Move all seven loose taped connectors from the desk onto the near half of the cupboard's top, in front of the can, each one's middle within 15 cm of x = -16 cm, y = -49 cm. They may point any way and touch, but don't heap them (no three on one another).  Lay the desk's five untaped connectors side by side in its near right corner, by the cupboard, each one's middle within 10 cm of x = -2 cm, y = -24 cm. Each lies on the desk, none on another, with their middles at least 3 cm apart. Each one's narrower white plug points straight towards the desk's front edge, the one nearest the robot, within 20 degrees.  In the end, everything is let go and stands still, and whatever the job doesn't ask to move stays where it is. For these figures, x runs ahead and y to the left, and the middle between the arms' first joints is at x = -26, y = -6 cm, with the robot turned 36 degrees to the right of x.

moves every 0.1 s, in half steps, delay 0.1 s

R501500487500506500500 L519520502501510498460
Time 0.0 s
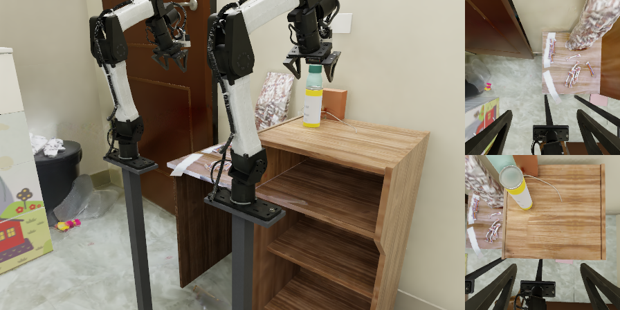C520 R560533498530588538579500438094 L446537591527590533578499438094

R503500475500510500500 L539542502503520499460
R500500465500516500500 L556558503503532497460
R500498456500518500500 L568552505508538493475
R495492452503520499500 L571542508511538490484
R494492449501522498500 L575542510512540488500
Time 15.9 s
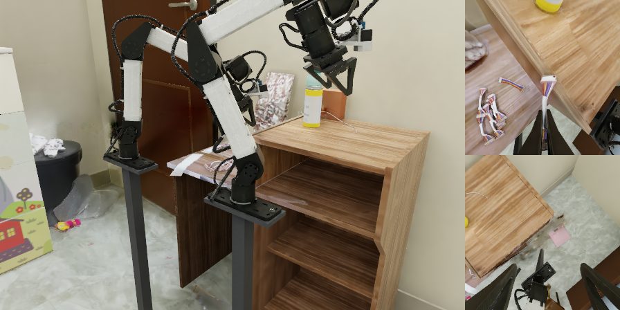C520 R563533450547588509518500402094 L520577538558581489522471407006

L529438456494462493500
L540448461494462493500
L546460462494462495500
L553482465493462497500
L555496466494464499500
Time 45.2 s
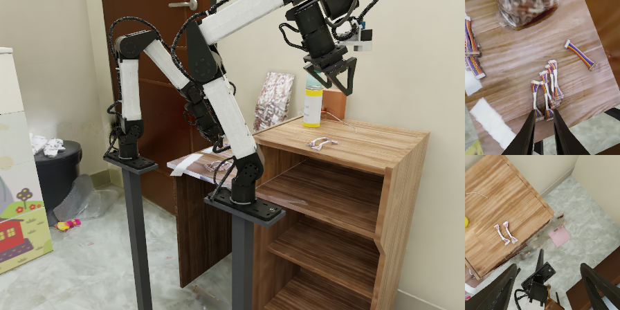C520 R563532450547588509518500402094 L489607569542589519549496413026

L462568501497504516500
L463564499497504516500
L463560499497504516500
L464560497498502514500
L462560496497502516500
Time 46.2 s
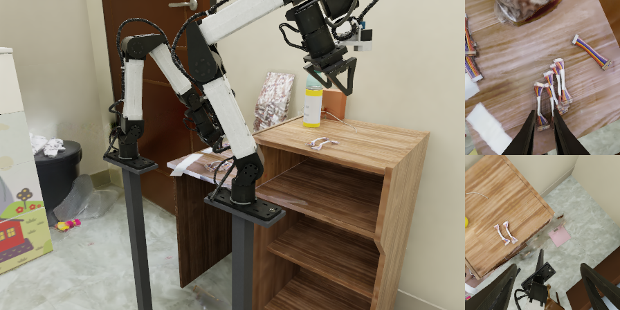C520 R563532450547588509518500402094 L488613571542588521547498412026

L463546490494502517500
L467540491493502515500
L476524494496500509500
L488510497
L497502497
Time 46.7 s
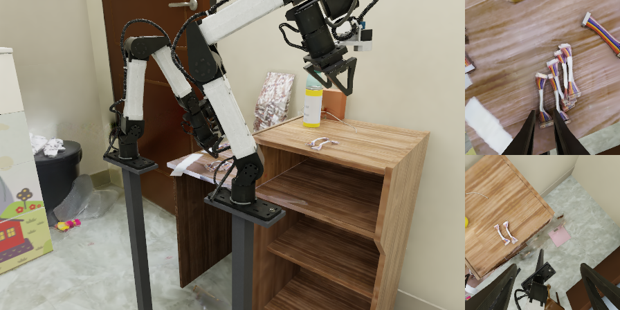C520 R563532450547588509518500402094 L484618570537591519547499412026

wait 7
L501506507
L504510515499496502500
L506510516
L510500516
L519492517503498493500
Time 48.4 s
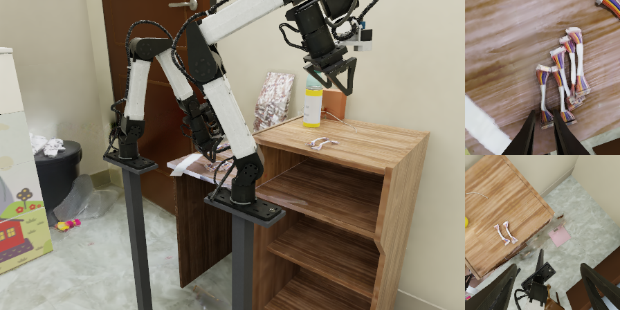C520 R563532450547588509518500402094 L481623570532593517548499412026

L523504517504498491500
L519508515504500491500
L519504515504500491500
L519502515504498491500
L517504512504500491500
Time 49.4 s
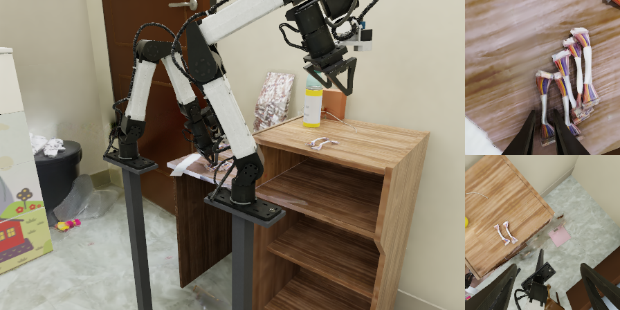C520 R563532450547588509518500402094 L483627571533593518548499412026

L510498507502500495500
L508498506502500495500
L507498508502500495500
L507498508502500495500
L506498505
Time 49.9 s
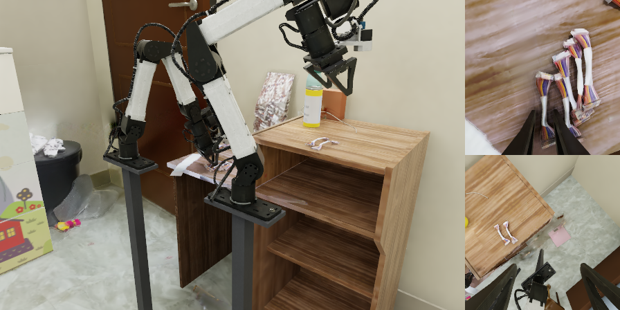C520 R563532450547588509518500402094 L483627571534592518548499412026

L505498504
hold
hold
hold
hold
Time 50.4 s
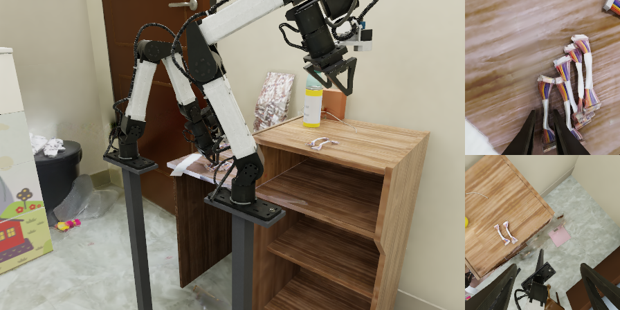C520 R563532450547588509518500402094 L484627572536591519548500412026

L499500497500500500495
L499500497500500500495
L499500497500500500492
L503498499500500500492
L503498499500500500492
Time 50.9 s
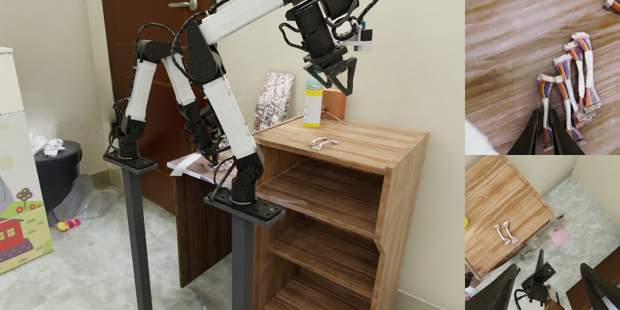C520 R563532450547588509518500402094 L484627572535592519548500412018

L503498499500500500493
L503498499500500500495
L503498499500500500495
L503498499500500500495
L502498501500500500495
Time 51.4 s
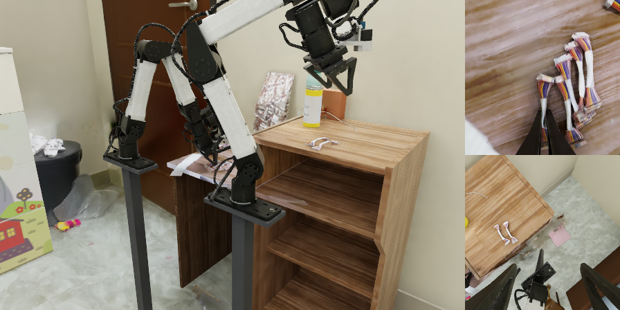C520 R563532450547588509518500402094 L484627572535592519548500412008

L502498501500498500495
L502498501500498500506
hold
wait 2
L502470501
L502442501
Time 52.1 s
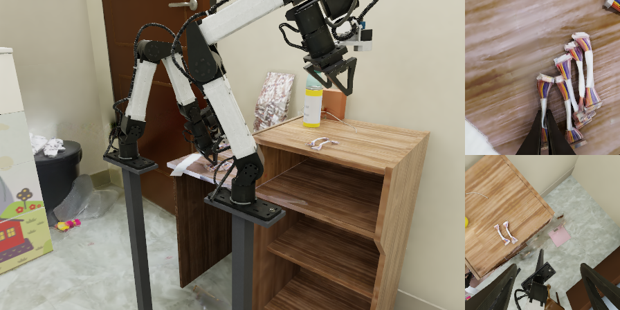C520 R563532450547588509518500402094 L484627572535592519548500412008

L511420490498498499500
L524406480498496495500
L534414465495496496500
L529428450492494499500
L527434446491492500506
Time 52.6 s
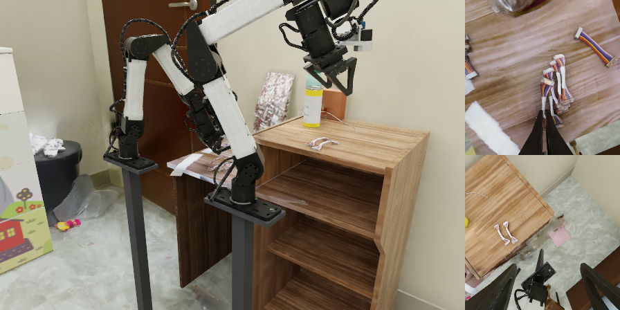C520 R563532450547588509518500402094 L489614569538591518548497412004

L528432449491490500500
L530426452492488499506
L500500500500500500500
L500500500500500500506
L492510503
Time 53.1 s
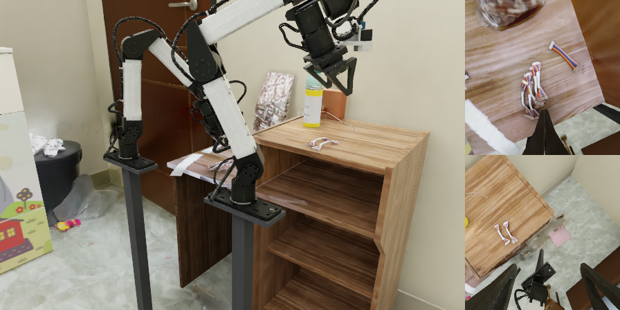C520 R563532450547588509518500402094 L495605561539591515549493413000

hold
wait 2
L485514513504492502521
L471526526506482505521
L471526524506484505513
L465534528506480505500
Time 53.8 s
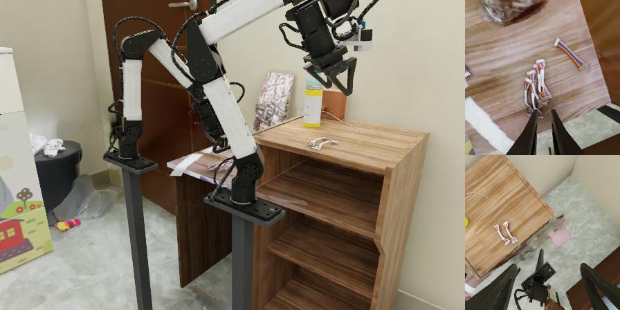C520 R563532450547588509518500402094 L493607562537592516551495414021

L467534533507478503500
L466534535507476503500
L476526529506480501500
L485524524505484498500
L489524519505486498500
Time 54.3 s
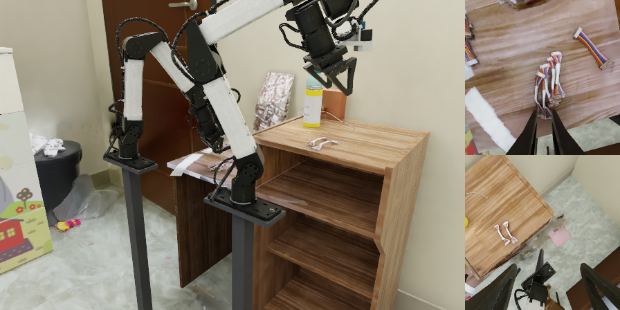C520 R563532450547588509518500402094 L488612566532592521558498419021

L488528517504488500500
L487526514504490500500
L487524514504490500500
L489522515503490499500
L489524515503490499500
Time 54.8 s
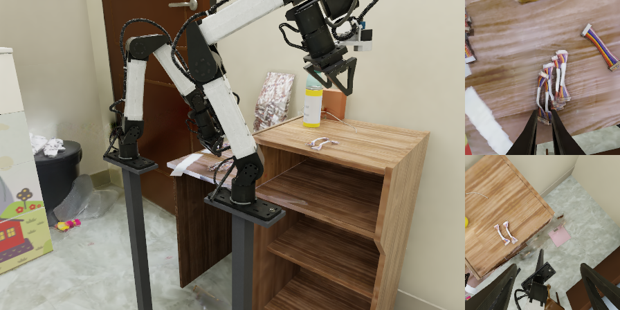C520 R563532450547588509518500402094 L487616567532592523560499420021

L490518513503490499500
L489514510503492499500
L490508508503492499500
L490508508503492499500
L490508508502492501500
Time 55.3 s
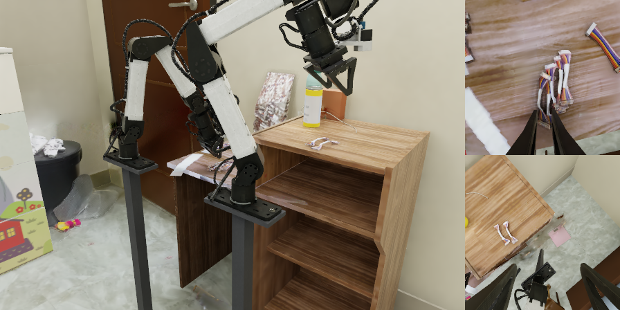C520 R563532450547588509518500402094 L487618568532592524561499421021

L490508508502492501500
L490506508502494501500
L491504505
L497502503
hold
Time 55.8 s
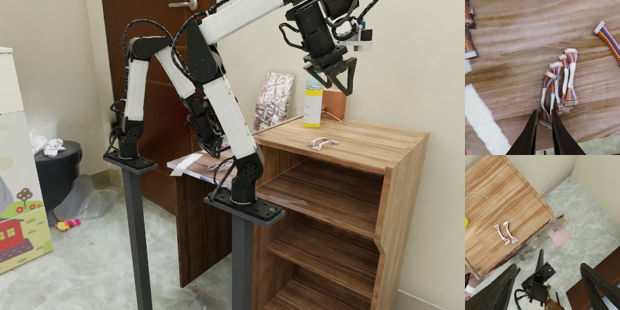C520 R563532450547588509518500402094 L485619569531592525563500423021

hold
hold
hold
L507504510500514500500
L513506519500526500500
L514508517500526500500
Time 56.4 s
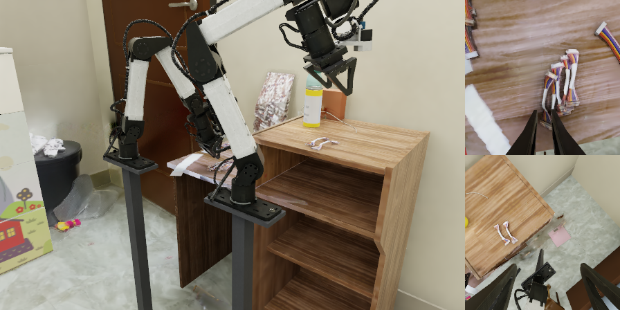C520 R563532450547588509518500402094 L485619570530592526563501423021

L519502506500522496500
L529492498499520493500
L528490495500516491500
L524494496499514493500
L522496495498512495500
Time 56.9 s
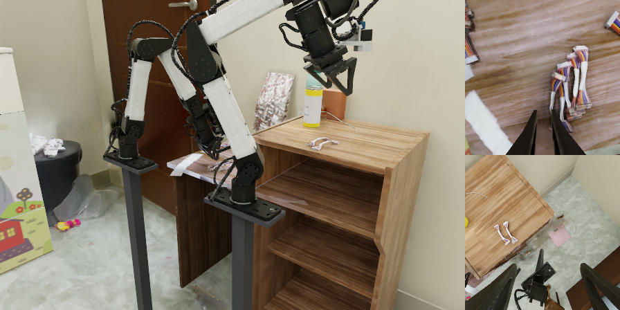C520 R563532450547588509518500402094 L484621572530592525559503419021

L520504494498510495500
L519508493498510495500
L519512493496510494500
L517514492496510494500
L515512491495510496500
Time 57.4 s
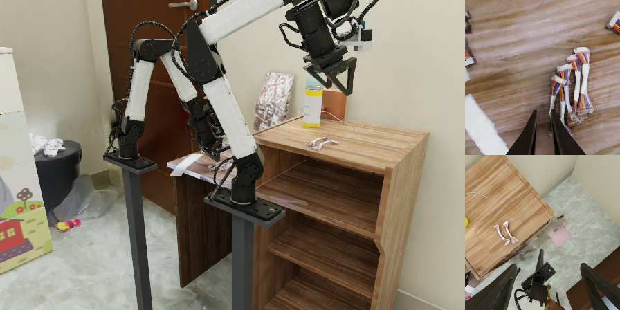C520 R563532450547588509518500402094 L485623573531592525558503419021

L513512491497510497500
L511514490497510497500
L511516490497510497500
L511518490497510497500
L511520490497510497500
L511522490497510497500
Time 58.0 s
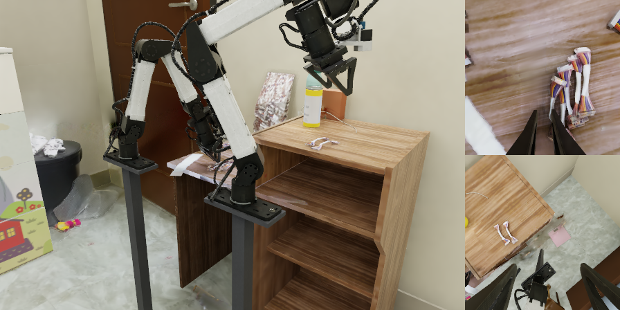C520 R563532450547588509518500402094 L486624573532591525558502419021

L511522490497510497500
L511522490497510497500
L511522490497510497500
L511522490497510497500
L511522490496510498500
L511522490496510498500
L511522490496510498500
L511522490496510498500
L509506489496510498500
L510488487496510498500
L509472484496510498500
L509456484496510498500
L509458484496510498500
L512462488497510497500
L516470490498508495500
L516474490495510496500
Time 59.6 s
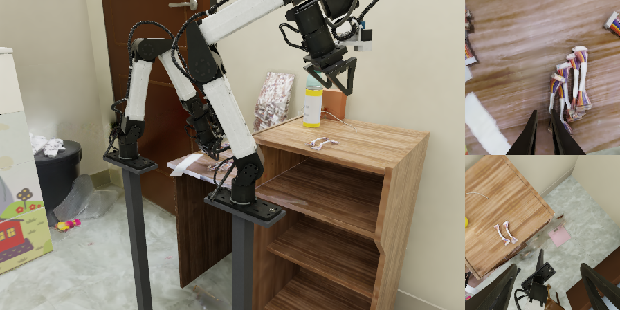C520 R563532450547588508518500402094 L484622572531592525558503419021

L518474490496510494500
L518474490498508495500
L519476493498508495500
L515482496500506496500
L507494494
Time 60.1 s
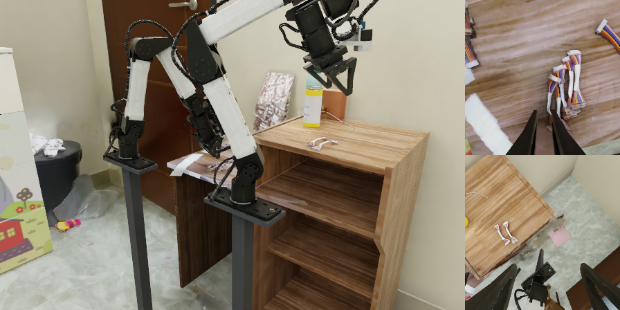C520 R563532450547588508518500402094 L486619572533591524557501418021

L501500494
L500502496
hold
hold
hold
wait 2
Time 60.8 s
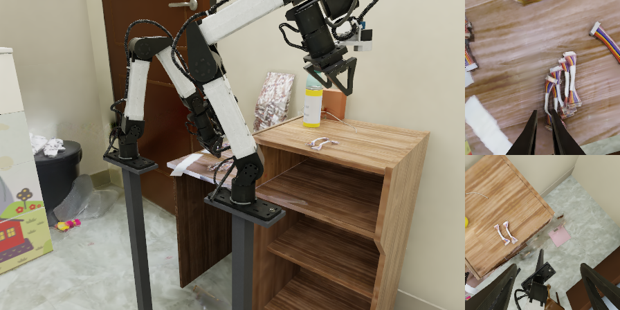C520 R563532450547588508518500402094 L486618571534591523556500417021

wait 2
L499506497
L502508495
L502510495
L501512498
L497522501
L497532503
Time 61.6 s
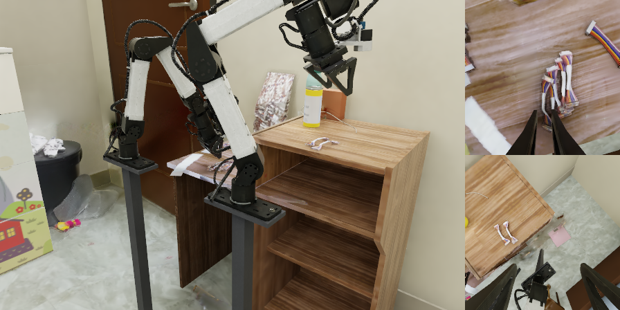C520 R563532450547588508518500402094 L487618570534591522554500416021

L497532503
L492542499
L490542498
L488540497
L488538497
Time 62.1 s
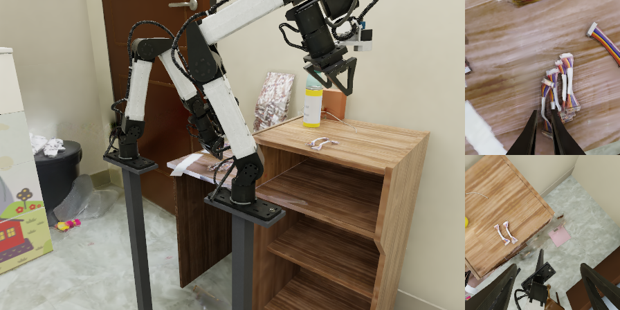C520 R563532450547588508518500402094 L488621571535591523554500416021

L489538500
L490538498
L488538497
L488534497
L487532499
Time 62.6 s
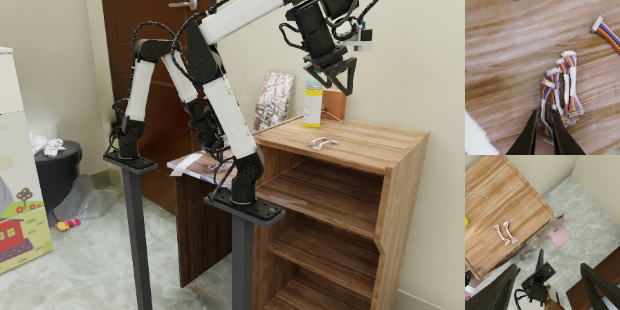C520 R563532450547588508518500402094 L488623571535591523554500416021

L488530497
L486528496
L485526495
L485526495498498505500
L485526495498498505500
